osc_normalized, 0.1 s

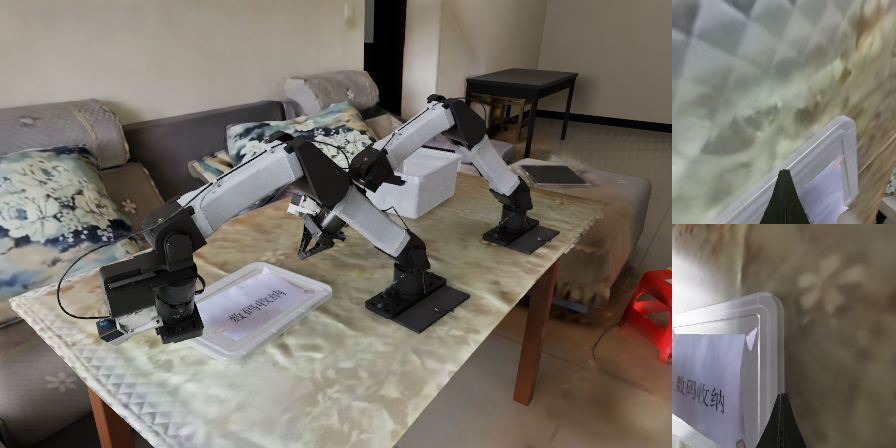R 231 314 50, 44 45 -78, 14 -89 -44, 0. L 174 664 40, 48 -12 -87, 84 -24 49, 0. Camera -533 988 553, 64 -66 -39, -71 -70 0

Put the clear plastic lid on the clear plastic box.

[-0.004, 0.001, -0.008, 0.000, 0.000, 0.000, 1.00, 0.000, 0.000, 0.000, 0.000, 0.000, 0.000, 1.00]
